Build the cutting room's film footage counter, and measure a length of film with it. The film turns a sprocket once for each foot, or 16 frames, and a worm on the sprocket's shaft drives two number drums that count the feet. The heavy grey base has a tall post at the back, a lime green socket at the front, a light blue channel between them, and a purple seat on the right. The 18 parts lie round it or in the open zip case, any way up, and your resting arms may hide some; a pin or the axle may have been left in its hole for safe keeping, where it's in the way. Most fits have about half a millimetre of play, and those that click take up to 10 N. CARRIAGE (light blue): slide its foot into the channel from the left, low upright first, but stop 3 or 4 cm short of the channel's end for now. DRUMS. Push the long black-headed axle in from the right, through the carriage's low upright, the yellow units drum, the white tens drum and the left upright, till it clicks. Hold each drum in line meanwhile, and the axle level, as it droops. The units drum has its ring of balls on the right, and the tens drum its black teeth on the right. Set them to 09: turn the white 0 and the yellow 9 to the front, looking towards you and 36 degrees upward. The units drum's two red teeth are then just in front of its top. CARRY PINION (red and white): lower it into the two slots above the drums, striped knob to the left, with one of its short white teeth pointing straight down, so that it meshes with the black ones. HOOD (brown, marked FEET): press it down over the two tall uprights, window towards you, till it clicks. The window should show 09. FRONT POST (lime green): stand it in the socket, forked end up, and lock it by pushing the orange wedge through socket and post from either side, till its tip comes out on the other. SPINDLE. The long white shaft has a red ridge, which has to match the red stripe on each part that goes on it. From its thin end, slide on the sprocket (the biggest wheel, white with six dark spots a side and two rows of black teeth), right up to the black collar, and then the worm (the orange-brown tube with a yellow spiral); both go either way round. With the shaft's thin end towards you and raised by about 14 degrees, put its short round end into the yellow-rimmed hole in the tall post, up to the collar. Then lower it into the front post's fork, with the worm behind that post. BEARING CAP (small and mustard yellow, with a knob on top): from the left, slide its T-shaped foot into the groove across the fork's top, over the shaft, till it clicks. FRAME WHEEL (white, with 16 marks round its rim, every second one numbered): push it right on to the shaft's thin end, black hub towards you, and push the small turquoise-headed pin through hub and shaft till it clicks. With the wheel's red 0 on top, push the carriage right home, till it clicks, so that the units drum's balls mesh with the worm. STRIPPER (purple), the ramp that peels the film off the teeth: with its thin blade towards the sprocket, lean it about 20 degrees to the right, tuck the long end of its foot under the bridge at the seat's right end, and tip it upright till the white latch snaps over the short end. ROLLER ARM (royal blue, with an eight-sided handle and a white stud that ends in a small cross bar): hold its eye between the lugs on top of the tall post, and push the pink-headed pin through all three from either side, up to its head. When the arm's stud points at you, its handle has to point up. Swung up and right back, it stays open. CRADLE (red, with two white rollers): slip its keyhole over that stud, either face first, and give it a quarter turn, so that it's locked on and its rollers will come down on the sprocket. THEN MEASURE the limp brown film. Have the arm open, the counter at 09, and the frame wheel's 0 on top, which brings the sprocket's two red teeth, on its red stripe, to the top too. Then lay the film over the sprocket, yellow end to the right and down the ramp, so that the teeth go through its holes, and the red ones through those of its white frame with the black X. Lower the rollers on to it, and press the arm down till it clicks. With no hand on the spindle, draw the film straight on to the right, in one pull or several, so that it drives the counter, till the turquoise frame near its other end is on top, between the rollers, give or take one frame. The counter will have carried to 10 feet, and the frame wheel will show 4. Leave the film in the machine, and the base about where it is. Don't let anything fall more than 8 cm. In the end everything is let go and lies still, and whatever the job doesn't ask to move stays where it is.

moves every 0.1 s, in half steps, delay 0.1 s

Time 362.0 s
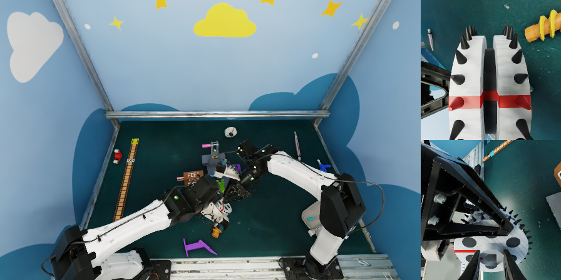C552 R520687329431560458501558582029 L510690335537578551431560459033

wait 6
R503500492498498499514
R508502486497496498511
R519492494497496498510
R530484502 L505494503
R527484504 L505490506505500496490
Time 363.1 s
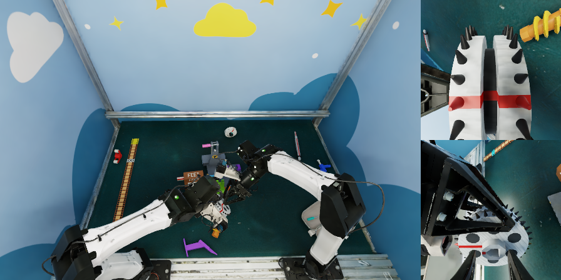C552 R521686329432560458500558582039 L509691334535579550430558458033

R527486507 L505490506505500496490
R525490503 L505490506505498496490
R524490504 L505490506503498495490
R521494505497500498500 L505490506
R518496503 L504492505
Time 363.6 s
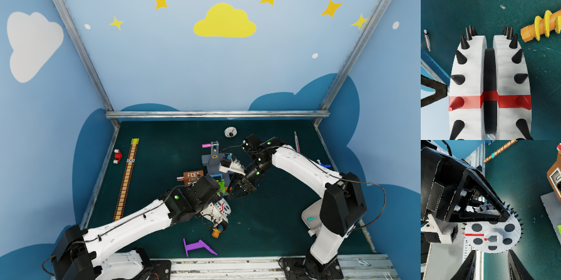C552 R525682333431560459500557582039 L510690335536579550430558458033

R516498502 L502494504
R515496506497500498500 L500494503
R516498509497502498500 L499496502
R512502504
R510504500
